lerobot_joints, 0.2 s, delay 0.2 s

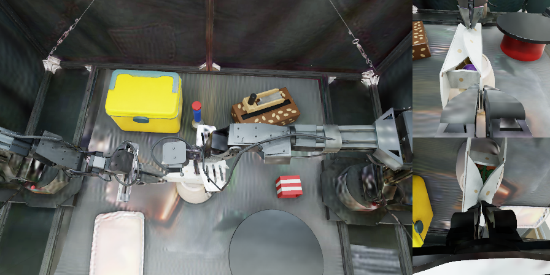R joints -1 8 0 3 58 -12, -1 11 189, -5 38 -92, -99 -15 -1, 0. L joints -4 -15 67 -7 -28 3, -19 103 136, -3 -91 -40, -100 1 4, 3. Camera -189 -24 871, 37 2 -93, 6 -100 0
{"right_j1.pos": -1.0, "right_j2.pos": 7.9, "right_j3.pos": 0.2, "right_j4.pos": 3.2, "right_j5.pos": 57.9, "right_j6.pos": -11.5, "right_grip.pos": 0, "left_j1.pos": -4.0, "left_j2.pos": -15.1, "left_j3.pos": 66.5, "left_j4.pos": -6.5, "left_j5.pos": -28.1, "left_j6.pos": 2.8, "left_grip.pos": 4}

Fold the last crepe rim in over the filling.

{"right_j1.pos": -2.7, "right_j2.pos": 8.4, "right_j3.pos": 1.2, "right_j4.pos": 4.1, "right_j5.pos": 57.3, "right_j6.pos": -13.9, "right_grip.pos": 0, "left_j1.pos": -4.0, "left_j2.pos": -15.1, "left_j3.pos": 66.5, "left_j4.pos": -6.5, "left_j5.pos": -28.1, "left_j6.pos": 2.8, "left_grip.pos": 0}
